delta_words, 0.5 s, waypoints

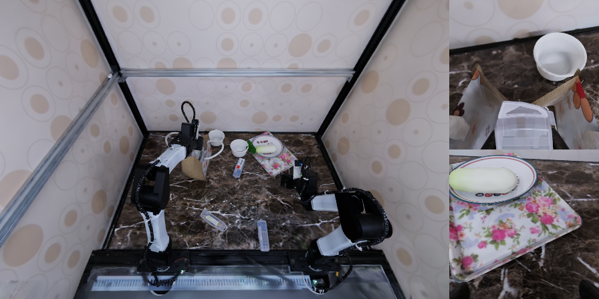R 353 821 520, -5 50 87, 100 -1 7, 95. L -138 736 668, 13 66 75, 98 1 -18, 39. Camera 892, 1 77 64, 100 -1 0

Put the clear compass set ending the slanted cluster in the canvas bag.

R right 0 L right 1 down 9 near 4 tipnear 1 open 11
